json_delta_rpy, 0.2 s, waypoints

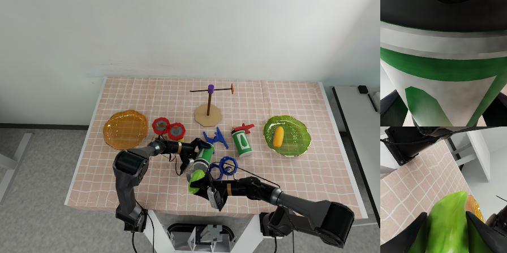R 100 40 193, 6 93 -37, 49 29 82, 34. L 299 -5 94, 10 -89 -45, -32 40 -86, 67. Camera -91 41 1034, 49 3 -87, 3 -100 -1

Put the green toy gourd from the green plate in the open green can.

{"right": {"position": {"x": 9.0, "y": -3.9, "z": -4.9}, "rotation": {"roll": 0.7, "pitch": 0.1, "yaw": 1.6}, "grip": 0.28}, "left": {"position": {"x": -0.1, "y": 0.2, "z": 0.1}, "grip": 0.25}}
